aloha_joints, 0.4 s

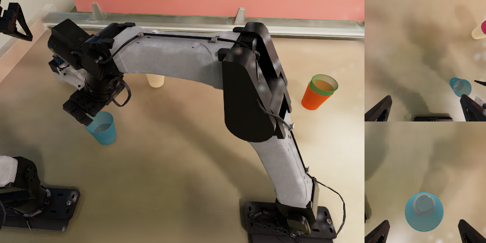R joints 67 124 113 -48 0 0, 211 190 147, 20 47 -86, 92 -39 0, 92. L joints 12 77 97 -85 5 10, 271 353 307, 44 0 -90, 1 -100 0, 95. Camera -142 -65 562, 61 4 -79, 7 -100 0
[0.216, 1.339, 1.693, -1.477, 0.092, 0.179, 1.00, 1.176, 2.160, 1.967, -0.845, 0.001, -0.002, 0.97]

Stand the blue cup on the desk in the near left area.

[0.216, 1.339, 1.693, -1.477, 0.092, 0.179, 1.00, 1.177, 2.163, 1.951, -0.825, 0.003, -0.002, 1.00]
